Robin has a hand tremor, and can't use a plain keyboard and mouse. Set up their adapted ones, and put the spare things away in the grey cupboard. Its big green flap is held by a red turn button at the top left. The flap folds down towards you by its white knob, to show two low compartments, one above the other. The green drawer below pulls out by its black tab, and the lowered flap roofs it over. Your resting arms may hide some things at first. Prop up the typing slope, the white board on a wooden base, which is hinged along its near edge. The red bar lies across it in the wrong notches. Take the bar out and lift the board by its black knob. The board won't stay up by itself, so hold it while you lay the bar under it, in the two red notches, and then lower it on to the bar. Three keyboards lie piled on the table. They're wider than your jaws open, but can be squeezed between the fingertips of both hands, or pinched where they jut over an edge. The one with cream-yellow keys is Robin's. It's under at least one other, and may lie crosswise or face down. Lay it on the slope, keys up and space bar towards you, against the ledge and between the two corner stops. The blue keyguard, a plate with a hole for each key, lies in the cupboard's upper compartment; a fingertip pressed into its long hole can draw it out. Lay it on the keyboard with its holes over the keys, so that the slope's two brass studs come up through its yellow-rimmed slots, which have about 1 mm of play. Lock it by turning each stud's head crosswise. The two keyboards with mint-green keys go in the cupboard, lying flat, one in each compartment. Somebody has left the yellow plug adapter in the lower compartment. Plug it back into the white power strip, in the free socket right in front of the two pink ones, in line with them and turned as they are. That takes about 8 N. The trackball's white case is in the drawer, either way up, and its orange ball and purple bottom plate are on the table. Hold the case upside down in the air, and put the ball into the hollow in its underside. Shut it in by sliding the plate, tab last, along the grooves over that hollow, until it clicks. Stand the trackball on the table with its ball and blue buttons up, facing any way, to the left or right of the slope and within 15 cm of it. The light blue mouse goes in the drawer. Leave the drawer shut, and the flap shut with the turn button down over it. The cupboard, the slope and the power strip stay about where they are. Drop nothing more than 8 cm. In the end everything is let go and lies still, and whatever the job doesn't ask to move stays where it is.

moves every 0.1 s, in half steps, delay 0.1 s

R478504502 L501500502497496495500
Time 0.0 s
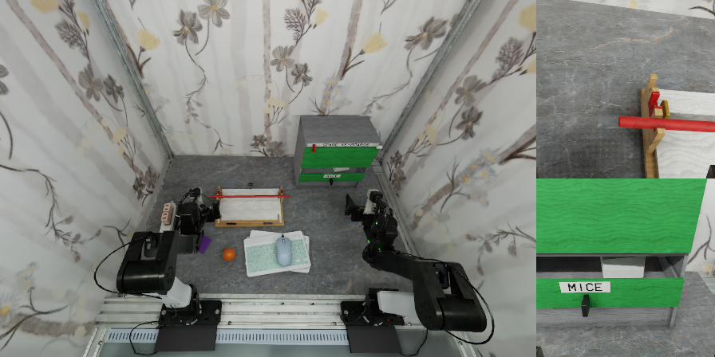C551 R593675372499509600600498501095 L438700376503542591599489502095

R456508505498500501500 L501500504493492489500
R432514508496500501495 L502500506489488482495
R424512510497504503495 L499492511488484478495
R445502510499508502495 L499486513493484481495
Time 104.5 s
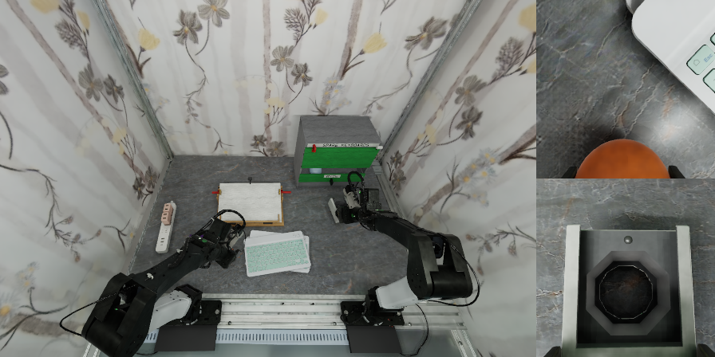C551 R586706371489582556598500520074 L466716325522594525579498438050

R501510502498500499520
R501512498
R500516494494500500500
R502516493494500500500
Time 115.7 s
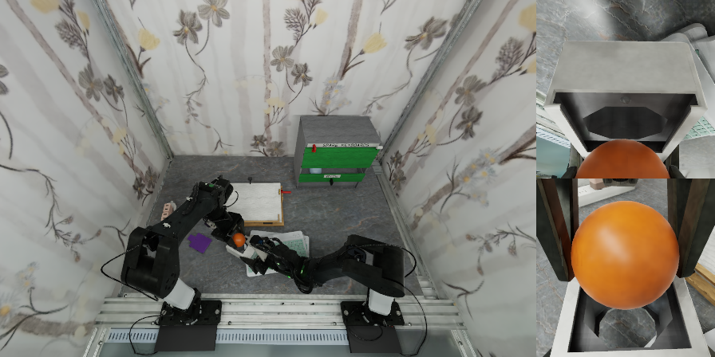C551 R484699326419537546550500587075 L478690328542588477548500588050

L505516503
L508518506
L508518508
L507514511
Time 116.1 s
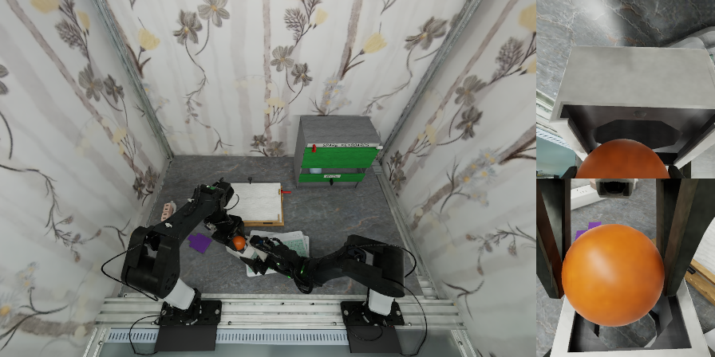C551 R484699326419537546550500587075 L478692327541588475548502588050

L505508511
L504504514506500498500
L503502512
L503502510
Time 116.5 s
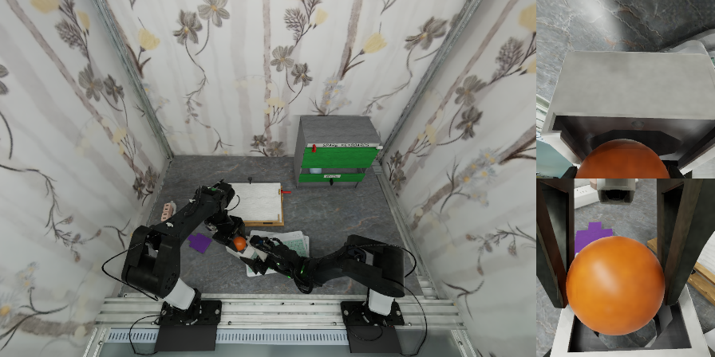C551 R484699326419537546550500587075 L479693327542588476548501588050

L503502510
L502502508
L502502506
hold
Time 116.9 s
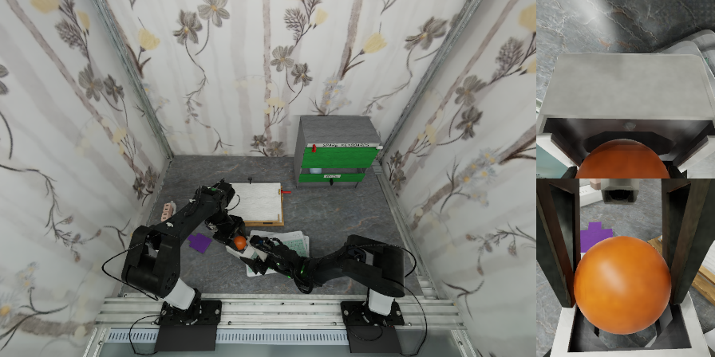C551 R484699326419537546550500587075 L479694328542588477548500588050

hold
hold
L499500498500500500514
L499500498500500500510
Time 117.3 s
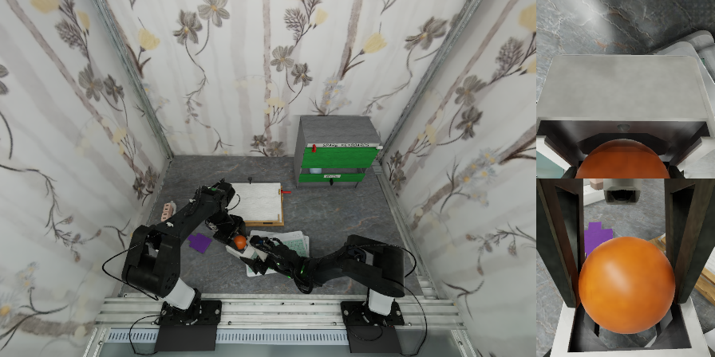C551 R484699326419537546550500587075 L479694328542588478548499588052

L499500498500500500505
hold
hold
hold
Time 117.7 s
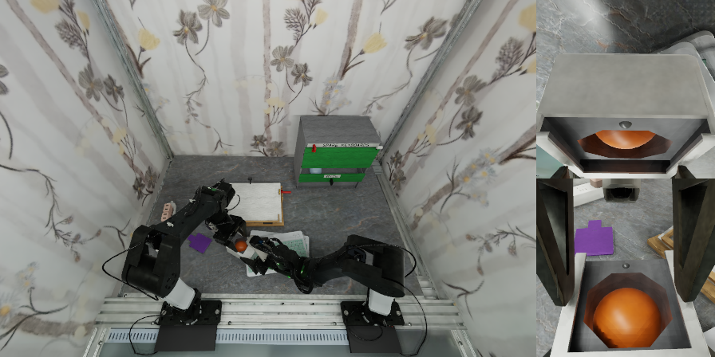C551 R484700326419537546550500587075 L479694328542588477548500588060

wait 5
L484482510
L466466519
L450464523503500505500
L441470526507500511500
L427488519508504523494
L412496519512506530494
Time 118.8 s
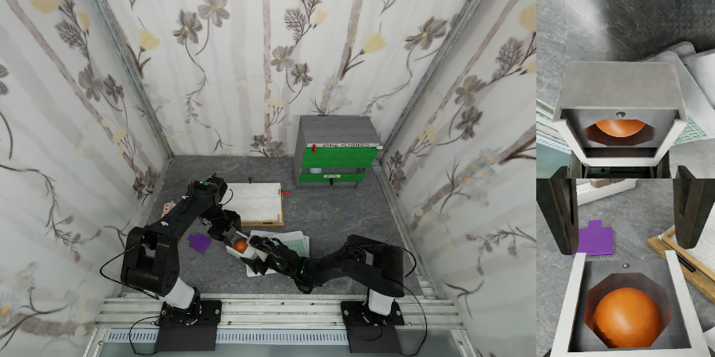C551 R484700326419537546550500587075 L472690331541589480546498589057

L427496519511506526500
L420504519513504527495
L414508520516504531495
L409512522516502531500
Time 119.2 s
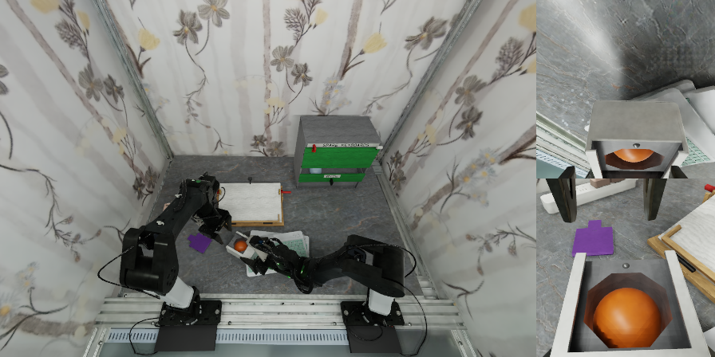C551 R484700326419537546550500587075 L464691333532593483546500589051

L402522522519502534500
L402530520520502536500
L406530519520502536500
L413526523519502534500
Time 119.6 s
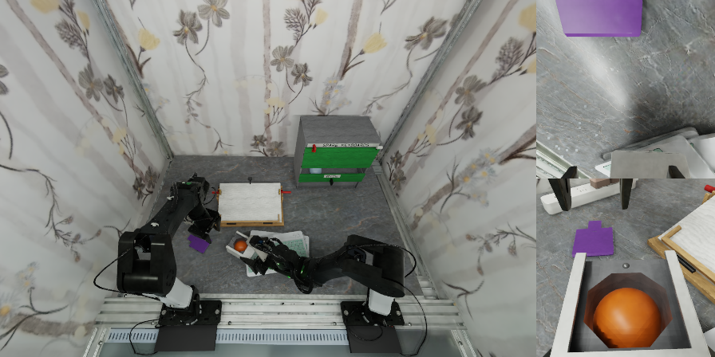C551 R484699326419537546550500587075 L450696335518598490545501589050

L424520526520502530500
L434516524518502528500
L442512522517500525500
L453504519513502519500
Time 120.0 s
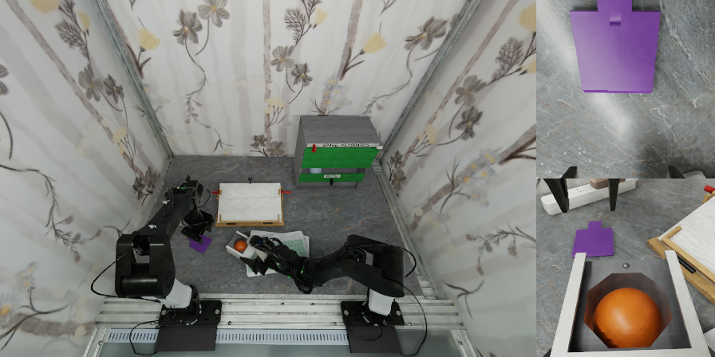C551 R484699326419537546550500587075 L443700336509599495544501590050

L457502518511500518500
L461500516510500516500
L460502513508500516500
L459502511508500516500
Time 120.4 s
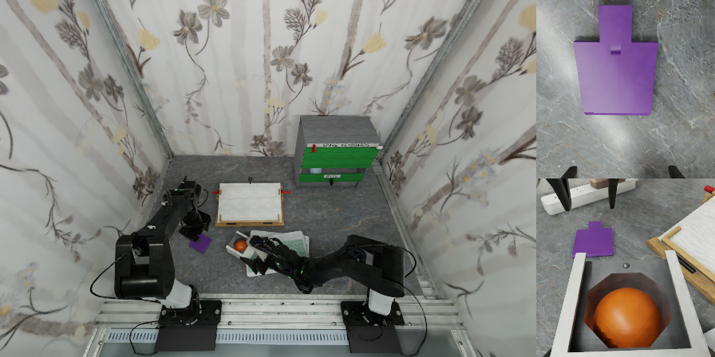C551 R484699326419537546550500587075 L440701338505600498543500590050

L459502511508500516500
L462502512508500516500
L468498511508502514500
L471494510507502513500
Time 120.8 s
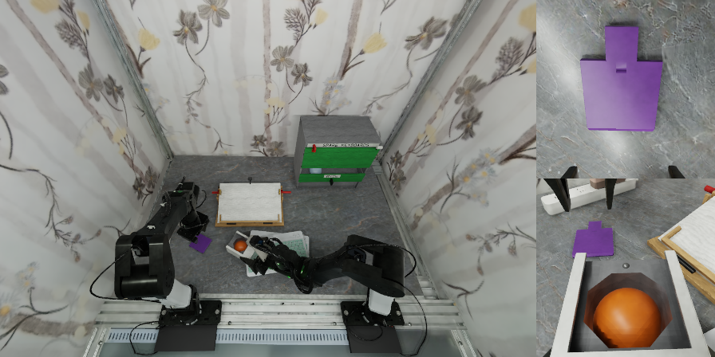C551 R484699326419537546550500587075 L437703338501600499543500590050

L475494509507502511500
L477494506504502509500
L479494506504502509500
L479494506504500509500
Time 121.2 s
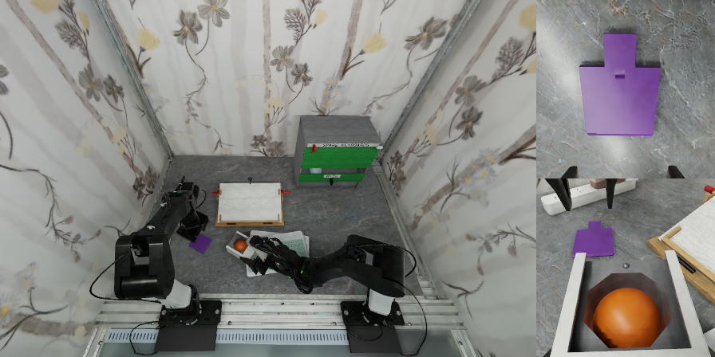C551 R484699326419537546550500587075 L436703339500600500543499590050

L483494505504500507500
L489494505503500505500
L494496502
L499498502
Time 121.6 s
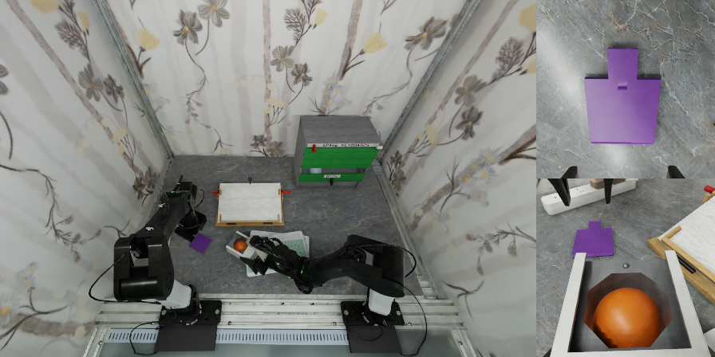C551 R484699326419537546550500587075 L434702339497600502543499590050

hold
hold
hold
L486512510508500514495
L470524518514500529495
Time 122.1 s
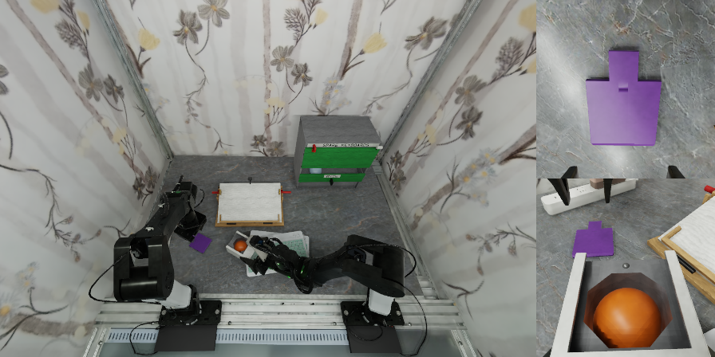C551 R484699326419537546550500587075 L433702339496600503543499590049

L454536522521500542500
L448538530525498549500
L450536536527498549500
L455530541528498544500
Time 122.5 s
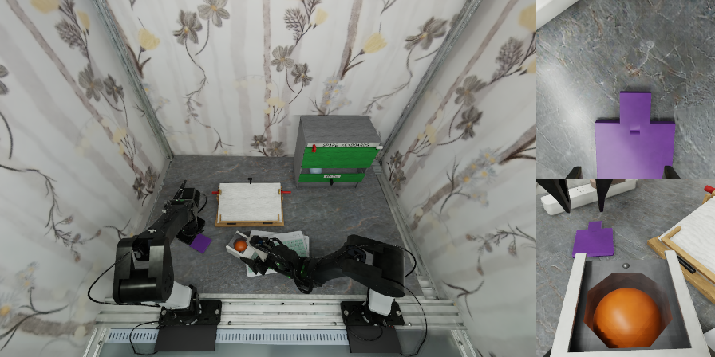C551 R484699326419537546550500587075 L427708340478597509544502590045

L466520536523496531500
L480522528516496521500
L491524521509498512500
L499534511504498507500
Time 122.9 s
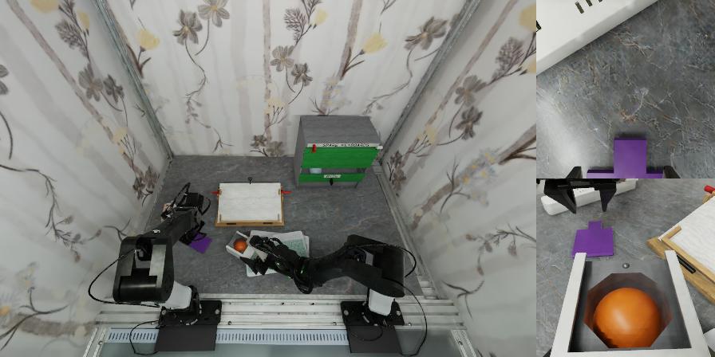C551 R484699326419537546550500587075 L422712344464592518544499590045

L501530504
L503528503
L505526503
L506528500
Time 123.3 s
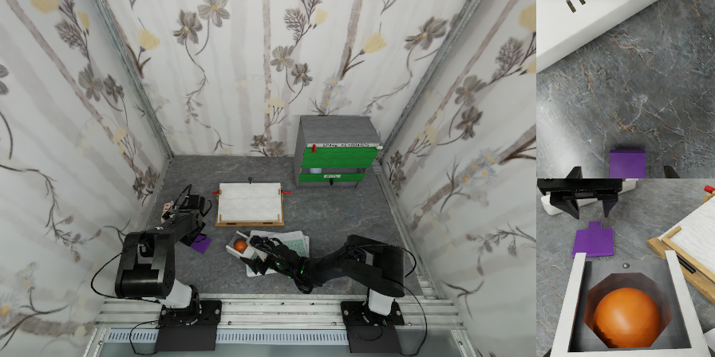C551 R484699326419537546550500587075 L422715344463591519544499590045

L508530498
L505528497
L506522498
L503518497
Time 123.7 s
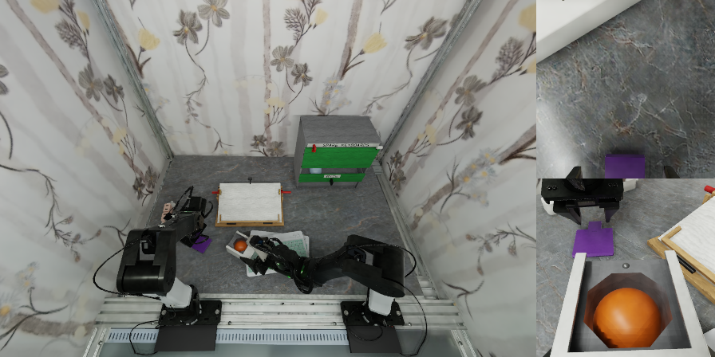C551 R484699326419537546550500587075 L422717344463591519544499590045

L503514497
L503514495
L503514495
L503514495
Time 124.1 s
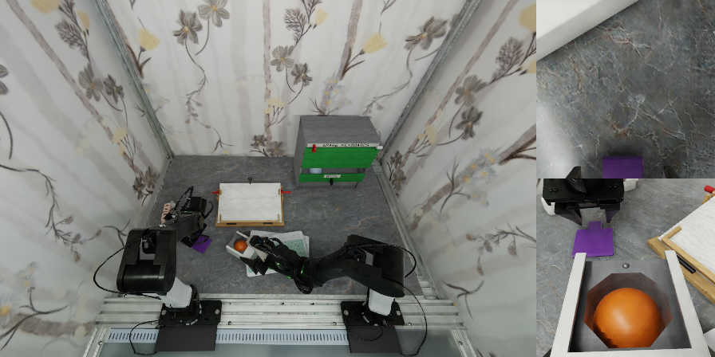C551 R484699326419537546550500587075 L422718344462591520544498590045

L503512495
L503506497
hold
hold
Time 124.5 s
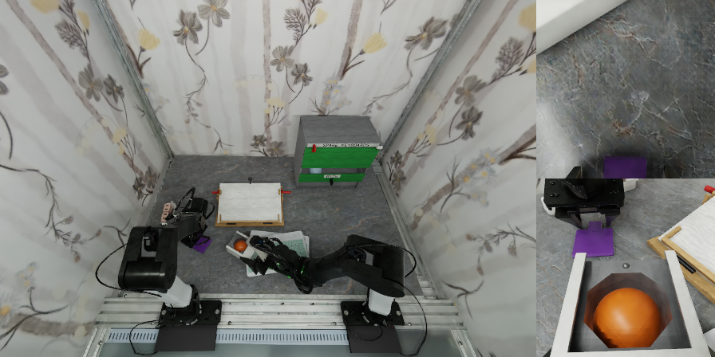C551 R484699326419537546550500587075 L423719344462590519543500590045

hold
hold
L499502498500500500460
L500502500500500500460
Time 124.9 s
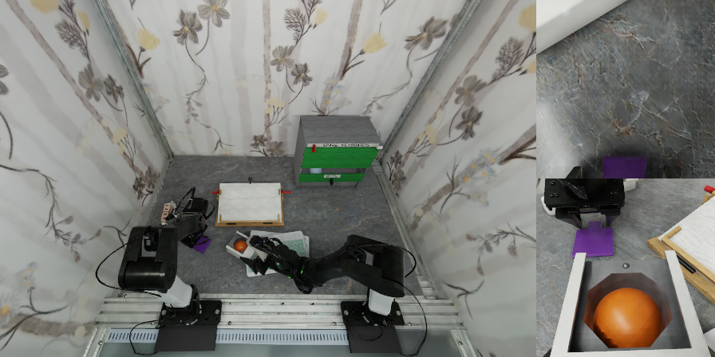C551 R484699326419537546550500587075 L422719344461590518543500590025

L502500499499502498476
L502500499499502498478
L502500499499502498478
L502500499499502498478
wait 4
L504484501
L504466501
L512442507501504498490
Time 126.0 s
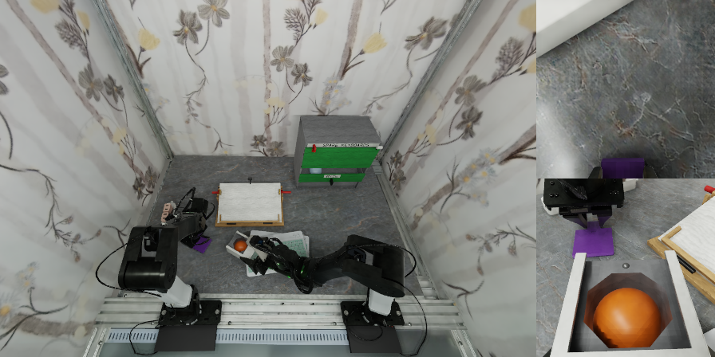C551 R484699326419537546550500587075 L422719343461590518543501590023

L518418514
L536402526506506498490
L550400524504506499490
L566414516
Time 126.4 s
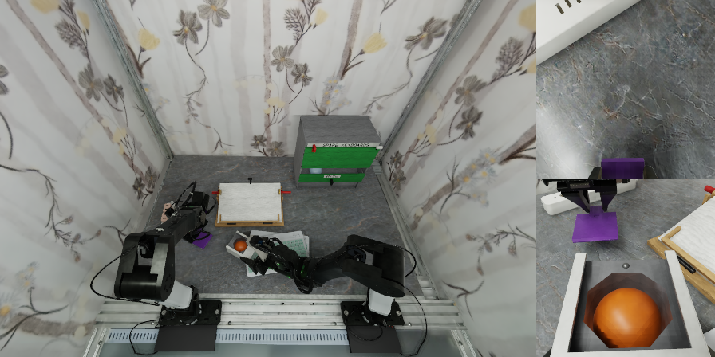C551 R484699326419537546550500587075 L426709346462590521546499589023

L572426508498500499490
L565444497
L553462490496494501490
L529480486495492503490
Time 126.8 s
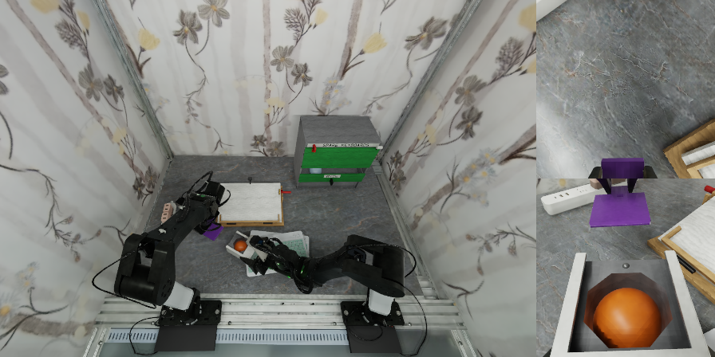C551 R484699326419537546550500587075 L439699350465591524551497586023

L517486485497492505490
L513486488499492504490
L516484492501494504490
L519484493503494503490
